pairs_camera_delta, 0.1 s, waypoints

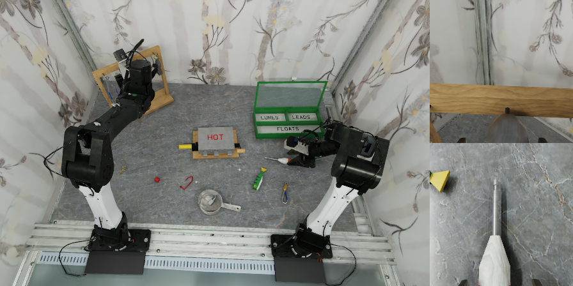R 304 61 989, -64 29 71, 18 -84 51, 44. L -331 -257 900, -59 -55 58, 80 -52 31, 49. Camera 903, 1 -53 -85

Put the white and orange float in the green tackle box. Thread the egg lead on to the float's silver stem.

R: position x=-8 y=+7 z=+8 rotation rx=-0.8 ry=+0.2 rz=+1.1 grip=+1 | L: position x=-2 y=-10 z=+3 rotation rx=+0.4 ry=+0.3 rz=+1.7 grip=+1
